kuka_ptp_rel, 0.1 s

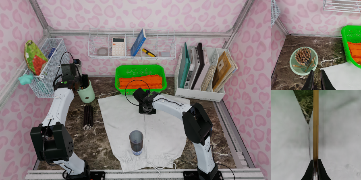R joints 41 120 95 -49 16 44, 375 -31 58, 36 -3 -93, -7 -100 1, 9. L joints 7 92 85 -28 5 2, 479 348 260, 81 2 -59, 3 -100 2, 14. Camera -128 40 876, 64 0 -77, 0 -100 -1

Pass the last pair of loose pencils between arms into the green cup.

R: PTP_REL {A1 0.70, A2 -1.48, A3 -1.51, A4 0.09, A5 0.19, A6 0.76}
R: GRIP(0.0)
L: PTP_REL {A1 -0.10, A2 -0.28, A3 1.09, A4 -2.02, A5 1.47, A6 -0.44}
L: GRIP(13.6)
